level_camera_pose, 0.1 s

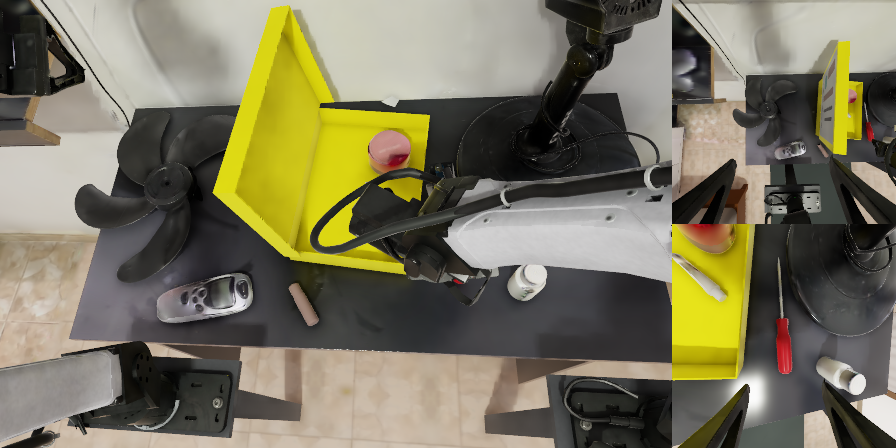R 96 612 225, 24 91 35, 97 -23 -5, 72. L -331 292 306, 5 86 50, 100 -1 -8, 92. Camera 715, -11 91 41, 99 12 0
R524653306524591535597477495072 L417573326505586550600499492092

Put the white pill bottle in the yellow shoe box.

R530651299530584545594482471072
